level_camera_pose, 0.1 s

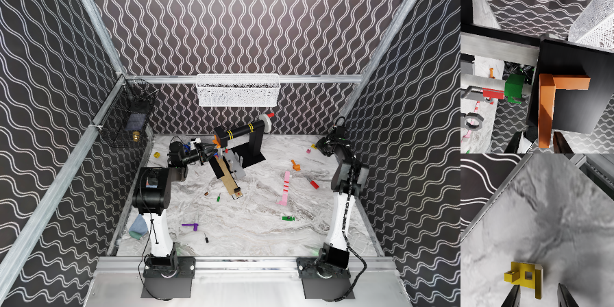R 532 874 750, 0 79 62, 71 44 -55, 32. L -78 700 597, 89 1 45, -8 -98 18, 28. Camera 900, 0 78 63, 100 0 0
R633719437500579562571544445032 L481675399589501545492402518028

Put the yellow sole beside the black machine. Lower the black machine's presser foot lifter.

R633721439500578563572544446032 L482674401590501544493402517028
